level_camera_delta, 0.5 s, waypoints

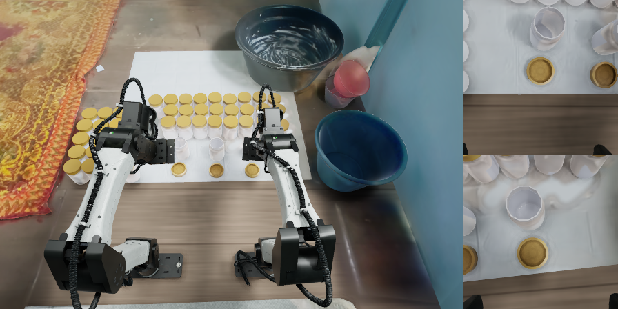R 118 711 485, 3 85 52, 100 2 -8, 87. L -202 681 447, 9 89 45, 99 -11 1, 87. Camera 891, 2 83 55, 100 -3 0

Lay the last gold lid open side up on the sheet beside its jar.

R491469465491489510501 L500500500500500500501
